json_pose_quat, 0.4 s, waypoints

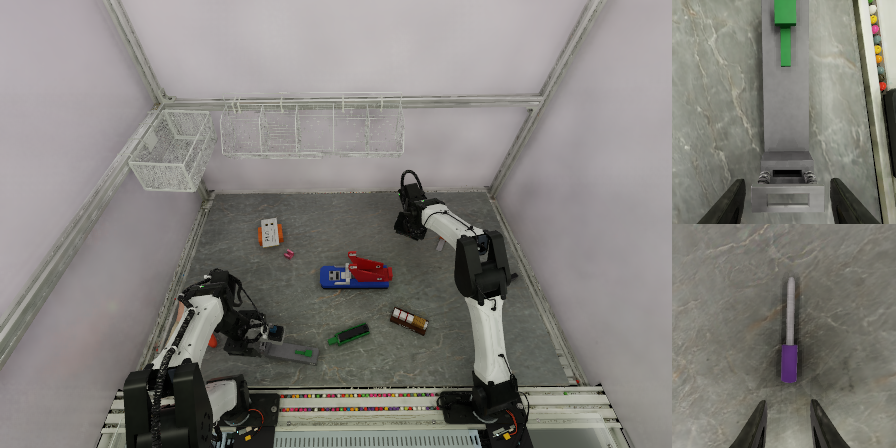R 531 -193 31, 40 -5 -92, -39 -92 -12, 32. L 144 259 63, -7 -38 -92, -98 18 0, 59. Camera -118 54 881, 63 0 -78, -1 -100 -1
{"right": {"position": [0.531, -0.193, 0.031], "rotation": [0.018, -0.957, 0.205, -0.204], "gripper": 0.032}, "left": {"position": [0.144, 0.259, 0.063], "rotation": [0.151, 0.628, -0.753, 0.126], "gripper": 0.059}}

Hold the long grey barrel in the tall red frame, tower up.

{"right": {"position": [0.543, -0.199, 0.038], "rotation": [0.013, -0.948, 0.216, -0.235]}, "left": {"rotation": [0.152, 0.628, -0.753, 0.126], "gripper": 0.058}}
